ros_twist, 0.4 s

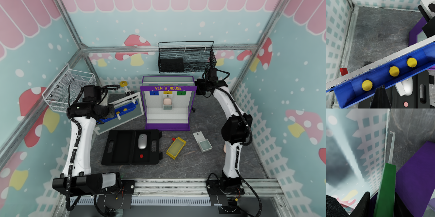R 571 -169 236, 65 38 -66, -71 0 -70, 30. L 310 331 301, 57 5 -82, 10 -100 0, 0. Camera -126 37 881, 62 1 -78, 0 -100 -1

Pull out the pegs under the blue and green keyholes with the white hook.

right_twist: {linear: {x: -0.003, y: 0.005, z: -0.001}, angular: {x: 0.00, y: -0.01, z: 0.00}}
right_gripper: {position: 0.029}
left_twist: {linear: {x: 0.000, y: 0.000, z: 0.000}, angular: {x: 0.00, y: 0.00, z: 0.00}}
left_gripper: {position: 0.000}
